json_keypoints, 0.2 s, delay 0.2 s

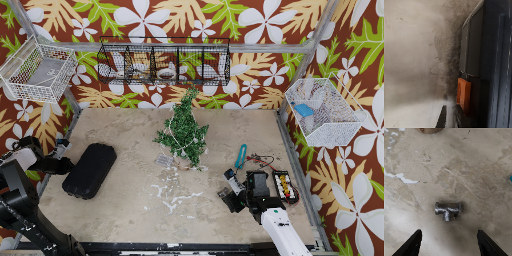R 233 -234 62, 48 34 -81, 58 -81 0, 71. L 358 449 46, 38 -23 -89, -19 -97 17, 9. Camera -104 -75 877, 64 0 -77, 0 -100 0
{"right": {"points": [175.4, -274.8, 159.0, 207.1, -196.7, 62.3, 259.8, -270.7, 62.4]}, "left": {"points": [311.8, 476.9, 152.9, 355.2, 435.0, 48.2, 360.5, 462.6, 43.3]}}

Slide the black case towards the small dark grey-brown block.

{"right": {"points": [175.5, -274.8, 159.1, 207.4, -197.0, 62.3, 259.5, -270.3, 62.4]}, "left": {"points": [311.3, 476.4, 152.9, 354.4, 433.7, 48.4, 359.8, 461.0, 43.3]}}
